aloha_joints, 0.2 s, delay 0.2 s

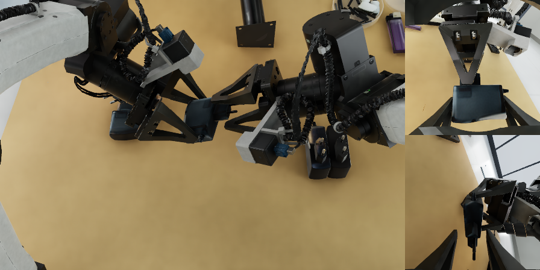R joints 34 103 50 18 -51 -92, 277 32 116, -1 93 -36, 44 33 83, 48. L joints -16 114 75 -65 64 77, 269 78 113, -34 -84 -43, -90 15 42, 77. Camera -4 0 701, 38 10 -92, 3 -99 -10
[-0.275, 1.993, 1.312, -1.127, 1.114, 1.349, 0.82, 0.589, 1.798, 0.869, 0.311, -0.897, -1.614, 0.51]

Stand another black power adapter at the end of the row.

[-0.275, 1.987, 1.309, -1.129, 1.114, 1.349, 0.71, 0.586, 1.800, 0.867, 0.326, -0.902, -1.609, 0.05]
